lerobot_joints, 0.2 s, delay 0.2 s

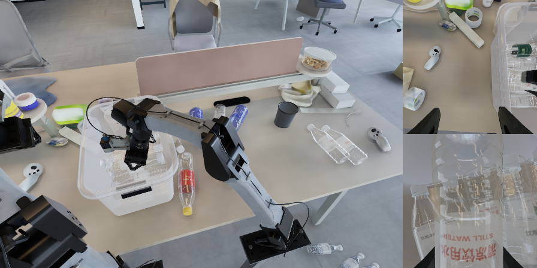R joints 44 135 128 -67 -15 -34, 345 168 121, 2 38 -93, 99 -16 -4, 57. L joints 35 92 116 -85 17 28, 305 387 339, 54 3 -84, 6 -100 1, 70. Camera -115 45 719, 65 -18 -74, -26 -97 0
{"right_j1.pos": 44.3, "right_j2.pos": 134.9, "right_j3.pos": 128.4, "right_j4.pos": -66.7, "right_j5.pos": -14.8, "right_j6.pos": -33.7, "right_grip.pos": 62, "left_j1.pos": 35.4, "left_j2.pos": 91.6, "left_j3.pos": 115.6, "left_j4.pos": -85.3, "left_j5.pos": 17.1, "left_j6.pos": 27.5, "left_grip.pos": 76}

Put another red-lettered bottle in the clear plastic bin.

{"right_j1.pos": 42.8, "right_j2.pos": 137.1, "right_j3.pos": 125.5, "right_j4.pos": -63.6, "right_j5.pos": -19.0, "right_j6.pos": -48.6, "right_grip.pos": 76, "left_j1.pos": 35.4, "left_j2.pos": 91.6, "left_j3.pos": 115.6, "left_j4.pos": -85.3, "left_j5.pos": 17.1, "left_j6.pos": 27.5, "left_grip.pos": 76}
